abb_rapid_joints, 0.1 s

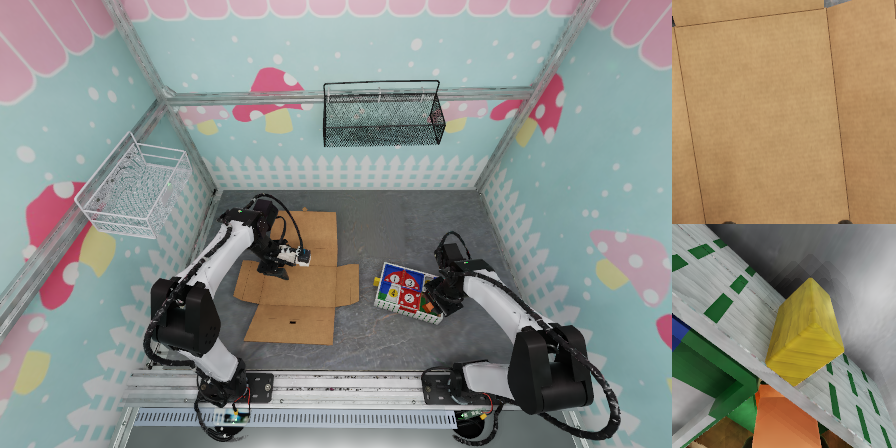R joints 7 78 47 -56 -6 70, 216 -259 53, 4 11 -99, -89 -46 -8, 23. L joints -13 97 82 -73 22 87, 291 178 136, -5 -36 -93, -98 17 -1, 45. Camera -89 23 881, 59 1 -80, 1 -100 -1
T_ROB_R: MoveAbsJ [7.5,78.0,47.0,-55.7,-6.1,70.4], vmax, fine, tool0;
T_ROB_R: g_MoveTo 23.4;
T_ROB_L: MoveAbsJ [-12.7,96.7,81.6,-73.0,21.5,87.4], vmax, fine, tool0;
T_ROB_L: g_MoveTo 44.7;

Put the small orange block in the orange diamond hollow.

T_ROB_R: MoveAbsJ [7.3,77.8,46.9,-54.8,-7.5,69.8], vmax, fine, tool0;
T_ROB_R: g_MoveTo 17.9;
T_ROB_L: g_MoveTo 44.1;
